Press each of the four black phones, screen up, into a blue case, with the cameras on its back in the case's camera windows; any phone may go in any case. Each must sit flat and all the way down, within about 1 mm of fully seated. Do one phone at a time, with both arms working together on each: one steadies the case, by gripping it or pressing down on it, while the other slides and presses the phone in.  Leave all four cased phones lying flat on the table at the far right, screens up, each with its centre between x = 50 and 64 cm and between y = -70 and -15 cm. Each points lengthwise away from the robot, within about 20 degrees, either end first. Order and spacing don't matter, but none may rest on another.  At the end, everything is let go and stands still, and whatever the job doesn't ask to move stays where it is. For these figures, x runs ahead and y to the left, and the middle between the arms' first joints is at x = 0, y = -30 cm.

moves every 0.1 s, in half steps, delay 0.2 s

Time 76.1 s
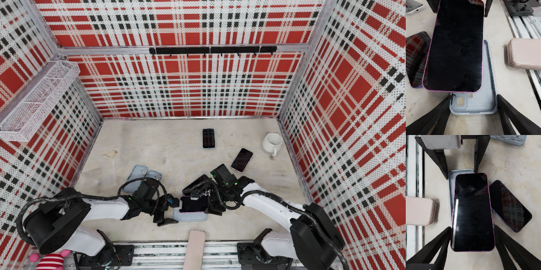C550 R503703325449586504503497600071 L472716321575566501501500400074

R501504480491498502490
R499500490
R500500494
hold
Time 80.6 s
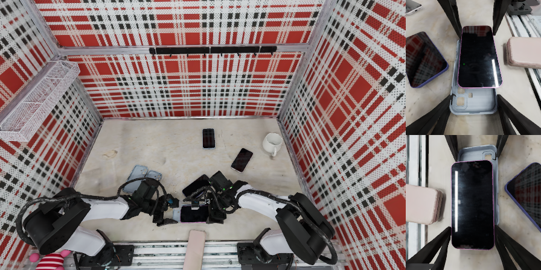C550 R505714319456589493497507600071 L472716321575566500499501400074

R498500518504500496490 L503500503
R498500518504500496490 L503500503
R492500518507498499515 L503500503
R488498519508496503515 L503500503
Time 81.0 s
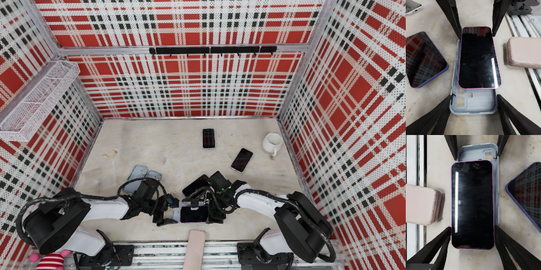C550 R504714319456589493496506600072 L472716321575566500499501400074

R485492519513494520511 L503500503
R484486518517492536500 L503500503
R504496507514496536500 L503500503
R523502501511502530500 L503500503
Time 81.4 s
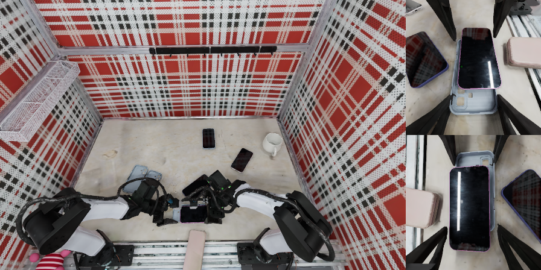C550 R502713320450586495494503600084 L472716321575566500499500400074

R515500502508500520500 L503500503
R506498503506498513500 L503500503
R497496506504496507500 L503500503
L503500503
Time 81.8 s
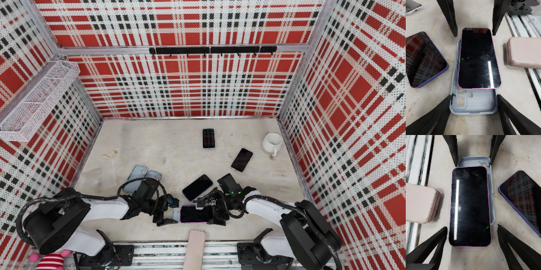C550 R505713320439580499496498600084 L472716321575566500499500400074

R504502502 L503500503
R504504502 L503500503
R504504502 L503500503
R504504502 L503500503
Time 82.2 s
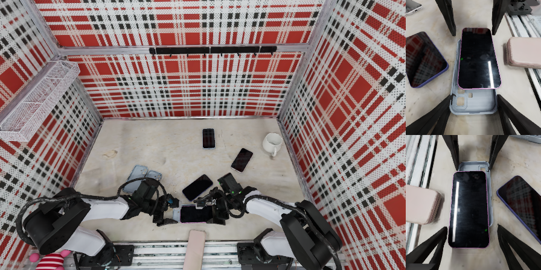C550 R504713321438579498495498600084 L472716321575566500499500400074

R503504500 L503500503
R503504500 L503500503
R503504500 L503500503
R503504500 L503500503
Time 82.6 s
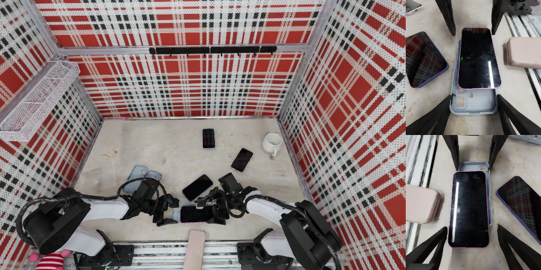C550 R505713321438578498494497600084 L472716321575566500499500400074

R503504500 L503500503
R503504500 L503500503
L503500503
L503500503
L503500503
L503500503
L503500503
L503500503
R493494504511498515500 L503500503
R484486506520494528500 L503500503
R493494495512496519500 L503500503
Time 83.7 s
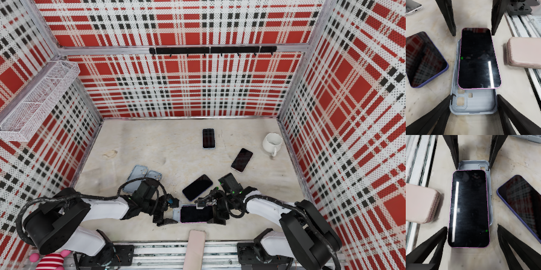C550 R505714321438578499495497600084 L472716321575566500499500400074

R496492490501498507500 L503500503
R495488494 L503500503
R495490494 L503500503
R495488494497498503492 L503500503
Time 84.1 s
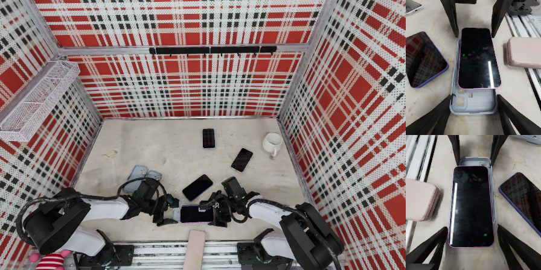C550 R506716320435576501495494600084 L472716321575566500499500400074

R493486495497498503492 L503500503
R496486493496498501478 L503500503
R496486493496498501483 L503500503
R496470498497500500489 L503500503
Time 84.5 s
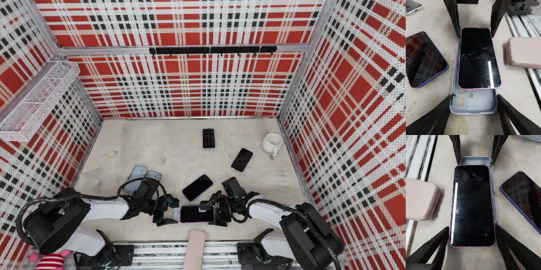C550 R507716319436577501495495600071 L472716321575566500499500400074

R494454503500502500490 L503500503
R488446508500504494490 L503500503
R478442517502506493490 L503500503
R471442518504506483490 L503500503
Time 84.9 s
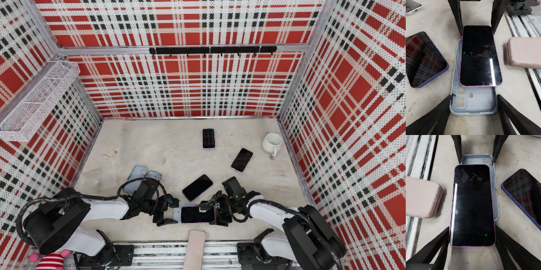C550 R508714319438579501496496600071 L472716321575566500499500400074

R471446516505506476490 L503500503
R474454507504504478490 L503500503
R477466502501502483490 L503500503
R489480499498502489490 L503500503
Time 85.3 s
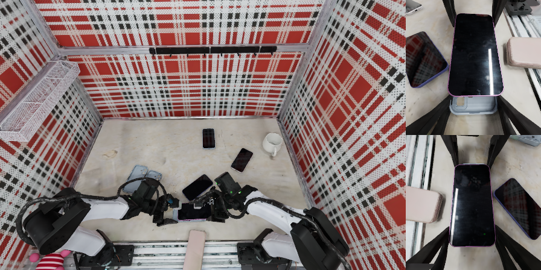C550 R503707321447585503495493600071 L472716321575566500499500400074

R492484500 L503500503
R490480504 L503500503
R484474506 L503500503
R480472508504500507490 L503500503
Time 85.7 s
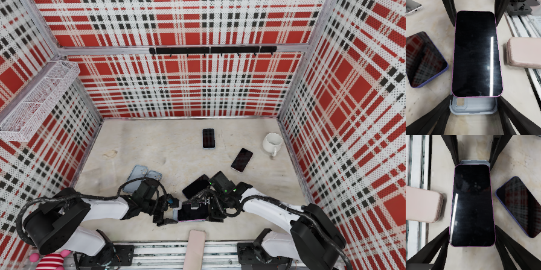C550 R504708320454589502496496600071 L472716321575566500499500400074

R477472507504500507490 L503500503
R480476508504500507490 L503500503
R488484505503500506490 L503500503
R494492503 L503500503
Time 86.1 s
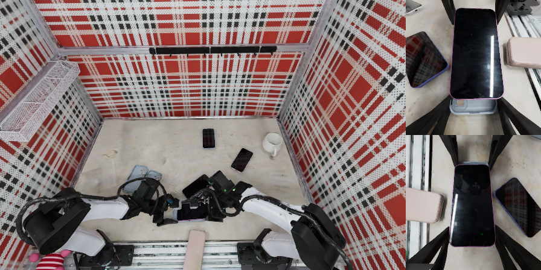C550 R502705320452588503496495600071 L472716321575566500499500400074

R497494500 L503500503
R497494500 L503500503
R497494500 L503500503
R497496500 L503500503
R497496500 L503500503
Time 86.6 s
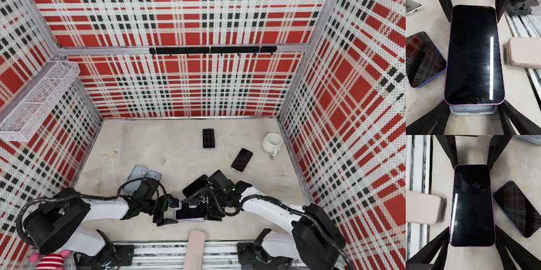C550 R502705321452588503496494600071 L472716321575566500499500400074

L503500503
L503500503
R494506500 L503500503
R493514501 L503500503
R490520501499498499490 L503500503
R492528500 L503500503
R496528498 L503500503
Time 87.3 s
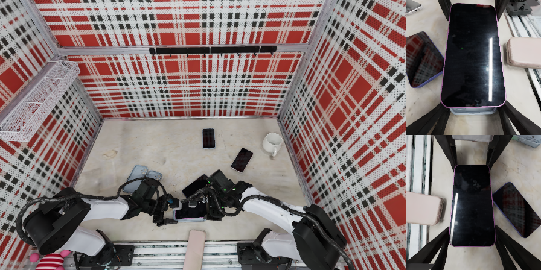C550 R501704321451587504496493600071 L472716321575566500499500400074

R499522499 L503500503
R500518497 L503500503
R502518496 L503500503
R503520494 L503500503
